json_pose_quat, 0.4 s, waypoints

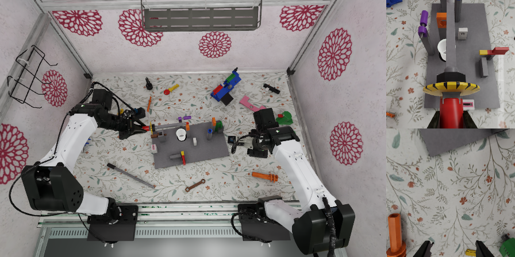R 246 -264 142, 26 4 -97, 96 -13 25, 39. L 311 175 184, 13 -69 -71, -98 -18 0, 21. Camera -42 -35 905, 44 1 -90, -1 -100 -2
{"right": {"position": [0.246, -0.264, 0.142], "rotation": [0.069, 0.745, 0.654, 0.112], "gripper": 0.039}, "left": {"position": [0.311, 0.175, 0.184], "rotation": [0.242, 0.710, -0.594, 0.291], "gripper": 0.021}}

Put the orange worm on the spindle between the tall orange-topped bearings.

{"right": {"position": [0.181, -0.315, 0.116], "rotation": [0.047, 0.775, 0.630, -0.005]}, "left": {"rotation": [0.241, 0.710, -0.594, 0.291], "gripper": 0.000}}
